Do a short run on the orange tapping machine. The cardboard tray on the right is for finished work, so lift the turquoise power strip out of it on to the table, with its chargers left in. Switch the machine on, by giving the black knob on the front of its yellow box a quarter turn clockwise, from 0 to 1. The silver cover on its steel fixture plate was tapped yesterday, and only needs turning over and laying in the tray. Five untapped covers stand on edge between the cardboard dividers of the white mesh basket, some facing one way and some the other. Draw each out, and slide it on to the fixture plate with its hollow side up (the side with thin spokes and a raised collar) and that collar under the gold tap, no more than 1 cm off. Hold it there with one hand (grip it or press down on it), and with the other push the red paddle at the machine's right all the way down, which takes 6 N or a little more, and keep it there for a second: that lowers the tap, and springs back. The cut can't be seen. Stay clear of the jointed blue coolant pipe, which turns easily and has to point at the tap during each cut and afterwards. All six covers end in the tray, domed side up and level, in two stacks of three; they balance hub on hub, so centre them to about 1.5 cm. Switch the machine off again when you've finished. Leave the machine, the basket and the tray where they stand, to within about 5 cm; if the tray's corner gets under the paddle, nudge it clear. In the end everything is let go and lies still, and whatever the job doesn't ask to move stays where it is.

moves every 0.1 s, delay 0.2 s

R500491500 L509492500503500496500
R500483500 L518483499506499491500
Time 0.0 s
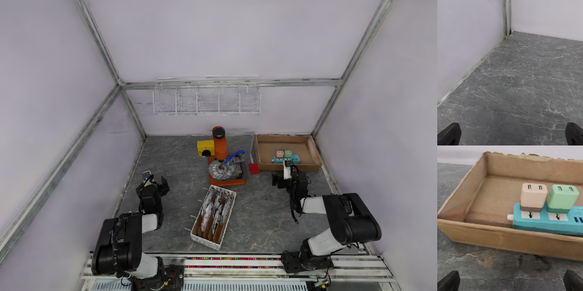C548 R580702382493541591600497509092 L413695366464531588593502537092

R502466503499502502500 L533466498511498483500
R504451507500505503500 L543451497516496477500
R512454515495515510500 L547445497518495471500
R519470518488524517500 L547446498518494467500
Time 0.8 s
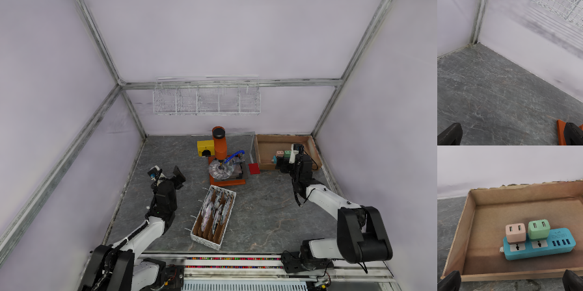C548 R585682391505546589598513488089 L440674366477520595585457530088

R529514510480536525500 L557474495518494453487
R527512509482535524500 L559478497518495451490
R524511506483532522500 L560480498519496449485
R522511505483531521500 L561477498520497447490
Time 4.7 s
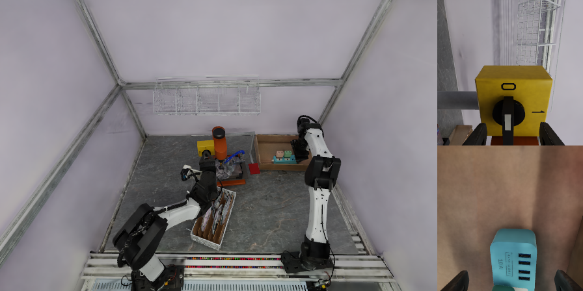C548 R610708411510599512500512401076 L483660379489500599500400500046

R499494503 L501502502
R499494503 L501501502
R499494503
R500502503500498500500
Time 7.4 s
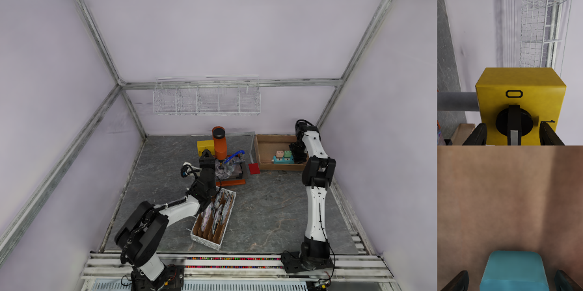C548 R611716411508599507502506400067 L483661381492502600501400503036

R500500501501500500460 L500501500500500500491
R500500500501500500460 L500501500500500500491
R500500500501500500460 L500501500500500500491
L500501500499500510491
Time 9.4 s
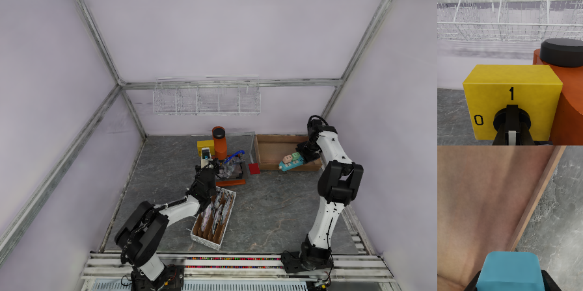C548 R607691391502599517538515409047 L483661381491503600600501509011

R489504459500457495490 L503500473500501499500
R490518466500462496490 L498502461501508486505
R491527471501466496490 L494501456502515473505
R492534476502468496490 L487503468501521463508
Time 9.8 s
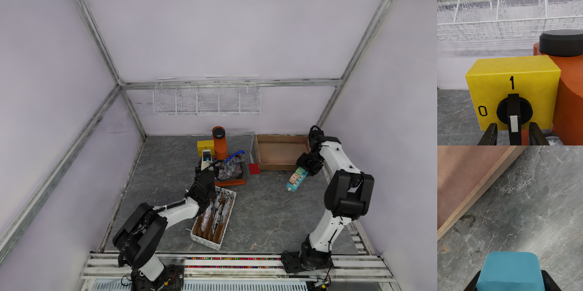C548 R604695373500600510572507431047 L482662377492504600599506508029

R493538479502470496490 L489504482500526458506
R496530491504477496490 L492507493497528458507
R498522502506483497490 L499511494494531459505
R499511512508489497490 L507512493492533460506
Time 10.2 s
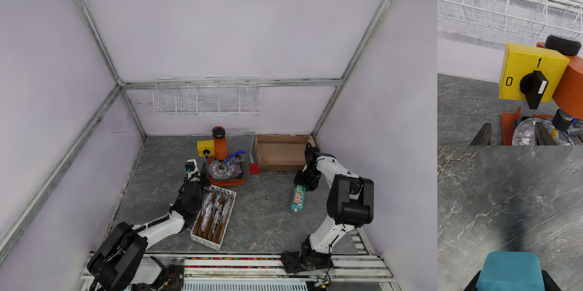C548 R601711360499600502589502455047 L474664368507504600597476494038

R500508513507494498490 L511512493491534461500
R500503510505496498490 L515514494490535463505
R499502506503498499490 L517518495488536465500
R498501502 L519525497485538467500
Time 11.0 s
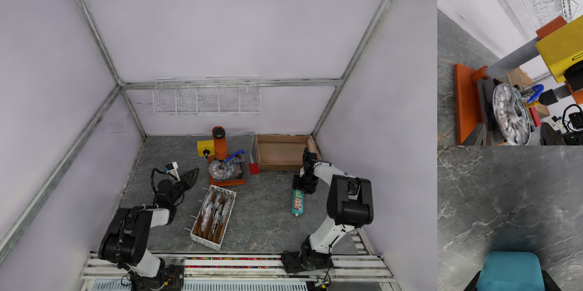C548 R601717361500600508594503465047 L469683371558510581547415477048

R498501500 L519521497476543473506
L516520493477538479505
L513519490478534484500
L511510486485524491500
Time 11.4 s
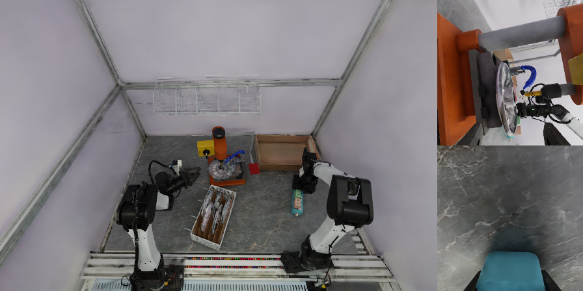C548 R601717361501600509594503466047 L473691377584504555512401489054

L508504488492516495500
L505503489495509497500
L503504492497505498500
L502505495498503499500
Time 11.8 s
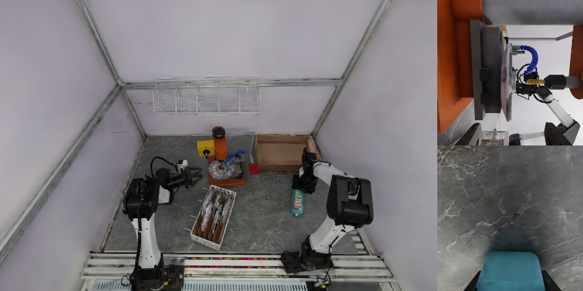C548 R601717361501600509594502466047 L475693375594501535500400501055

L502507496498503500500
L501507497497502500500
L501505499
L500503500
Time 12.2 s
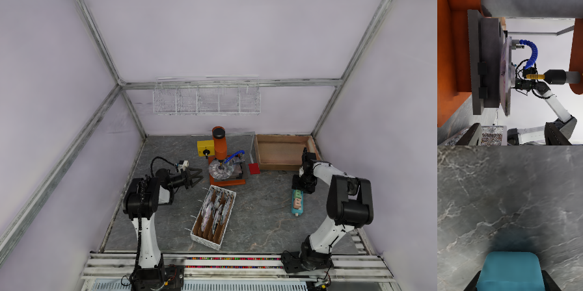C548 R601717361501600509594502466047 L475694374594500533500400502055

L500502500
hold
hold
hold
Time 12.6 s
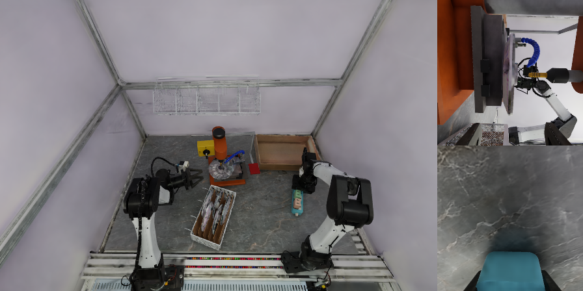C548 R601717361501600509594502466047 L476694373595501532500400503055

hold
hold
hold
hold
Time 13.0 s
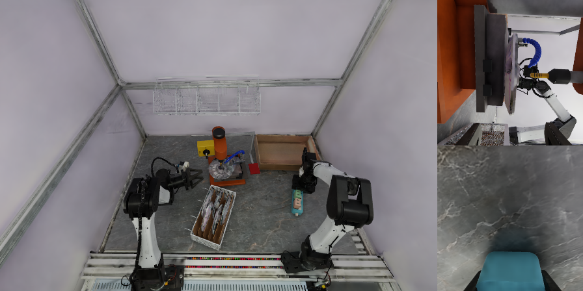C548 R601717361501600509594502466047 L476695373595501532500400504055

R500501500499500500536 L509499505502500500496
R500501500499500500536 L518498509
R501479500502500499531 L526499512503499500492
R502453502506500497500 L532501512502499499495
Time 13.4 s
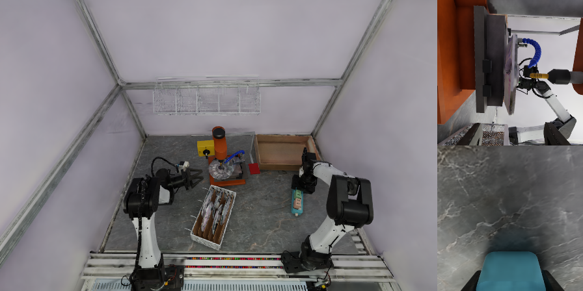C548 R600717361501600508594502466066 L476694374595501532500400503053

R502432503509500496500 L532502513501499499493
R502417507512500495500 L530501515501498499495
R502436505509501496500 L519499512501497499500
R502462500504501498500 L510500507
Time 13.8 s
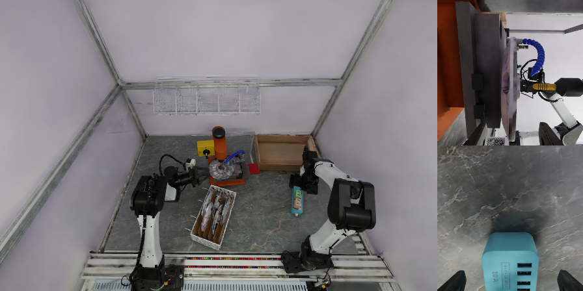C548 R600709360503599510594501467081 L485695377595500530500400501044

R502483496 L503502503
R502488498 L502503502
R502488502 L502503502
R502487504504501499500 L502503501
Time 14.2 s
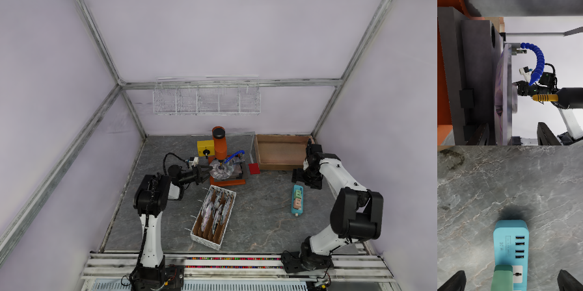C548 R600699360505599513594500467081 L488694379595499531500400499042

R503487506504501499500 L502502500
R502488506504501499500 L502500500
R502491504504500499500 L502499499
R501495501 L502499499
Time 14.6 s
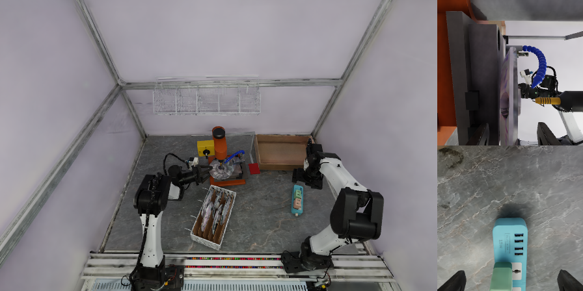C548 R600697360505599514594500467081 L488695380594500533499400501042

L501499499
hold
R499503499
R500503499
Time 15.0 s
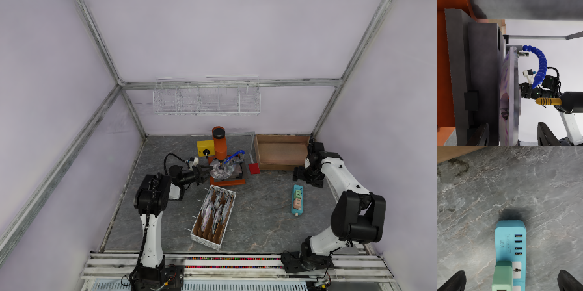C548 R601695361506598517594500467081 L489695380595500533499400501042

R500503499
R500503499
R499503499
R499503499
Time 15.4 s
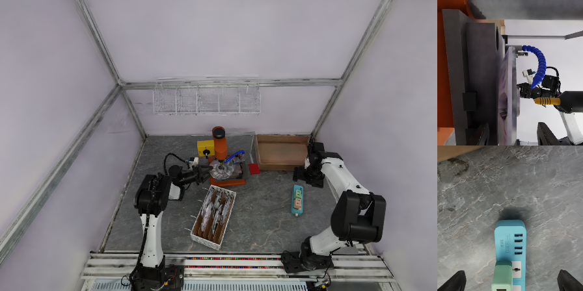C548 R601695361506598517594500467081 L489694380595499533499400501042

R500503499
R500503499
R500502500
hold
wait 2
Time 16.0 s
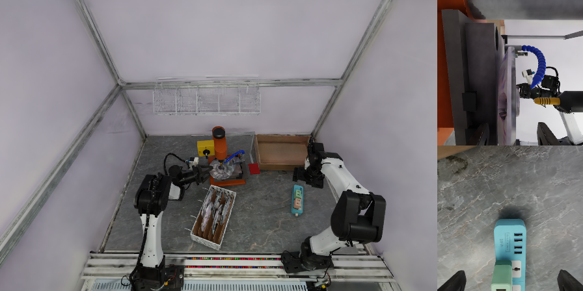C548 R600695360506599516594500467081 L489694380595499533499400500042

R494496499503491498500 L500501500500500500460
R488491497507481496500 L500501500500500500460
R476481494514463492500 L500501500500500500480
R468468495521449489500 L500499500500500500495
R463461497526440486500 L500499500500500500495
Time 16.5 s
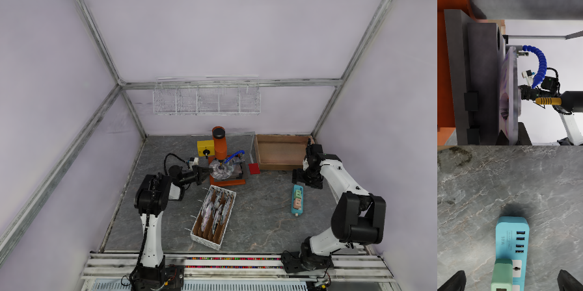C548 R598696359506598518597499476081 L489695380594499533499400501006

R462460499528437485500 L500499500500500500495
R460463499530436484500 L489495497500495500495
R457464499531435484500 L478491495500489500495
R454462499533435485500 L462490493500487500495
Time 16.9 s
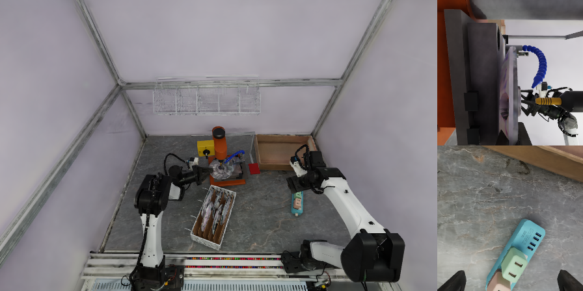C548 R588686354502591542594485529081 L489695380594499533499400500006

R452459499536435485500 L449489494500486500495
R449457498539436487500 L438487496502486500495
R446456496542436488500 L435484493503487500495
R441455494545436491500 L432478484504490501495
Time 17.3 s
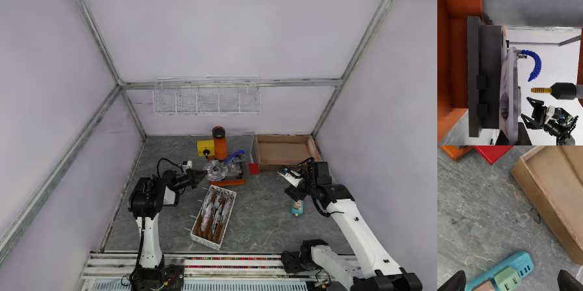C548 R575676351478574564552454572082 L476695377589500545499400503006

R437454491548436494500 L431467476508493502495
R433455488550438499500 L444455463518498508495
R431454484551440504500 L458449454526501514495
R434456482547446509500 L488449449532505521495
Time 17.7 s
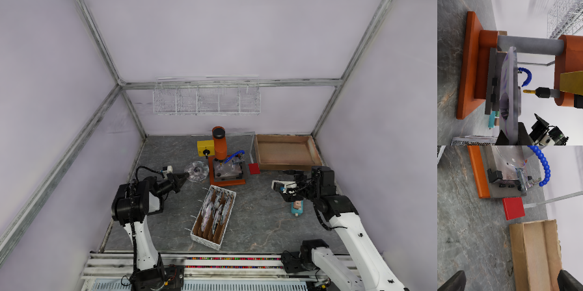C548 R562669349449555566510428568082 L455693373581501558498400505006

R440456482543452512500 L508451450536508525495
R449460483537460514505 L520457453538508528495
R456463484532466515505 L521464457539507528495
R463467484528471515500 L526470462545505532495
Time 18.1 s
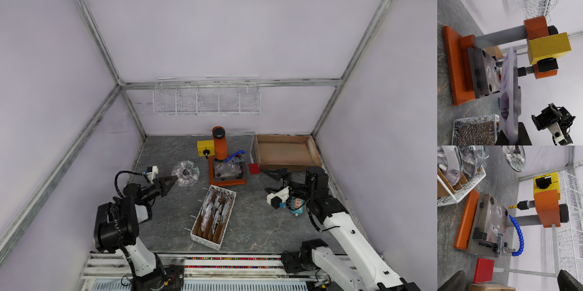C548 R543662345417529548488408536083 L448678359582499558516404476006

R467467484526474514500 L530473467550505535495
R475470486521480513500 L536478474556504538495
R481473488516484511500 L537482480560502539495
R490478490512490508500 L536489488562500538495
